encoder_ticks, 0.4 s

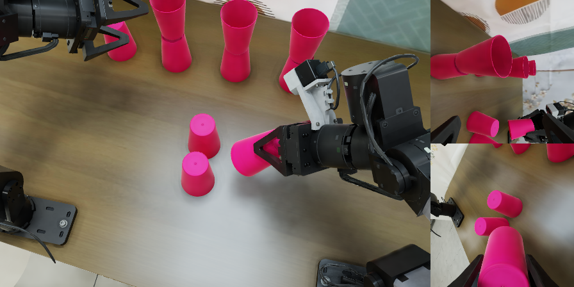R joints 34 53 37 -35 -29 16, 161 -97 142, 18 72 -67, 54 -65 -55, 50. L joints -7 66 43 -15 46 -45, 297 158 190, 45 -78 -44, -1 -50 87, 91. Camera -96 -68 705, 39 9 -92, 21 -98 -1
2431,2653,2469,1654,1716,2227,50,1970,2801,2537,1876,2576,1541,91

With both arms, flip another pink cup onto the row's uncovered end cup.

2422,2675,2419,1958,1632,2540,48,1844,2764,2346,2398,2560,1091,92
